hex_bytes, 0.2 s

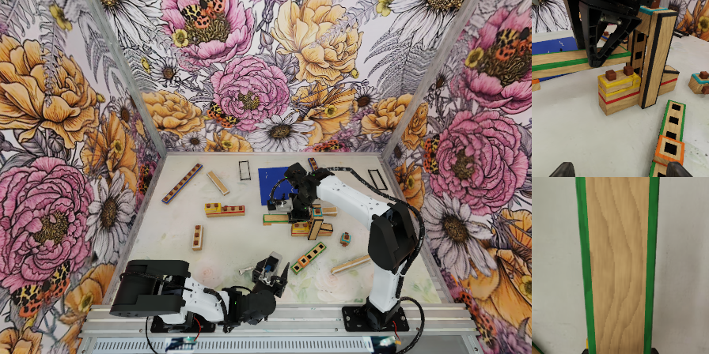R 99 760 435, -26 97 1, -5 -3 100, 31. L 51 754 269, 49 20 85, 87 -6 -49, 54. Camera 866, 1 77 64, 100 -1 0

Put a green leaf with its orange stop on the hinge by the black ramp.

8008008007FE8077FEFFF80C8007FB7FB7FB7F9699
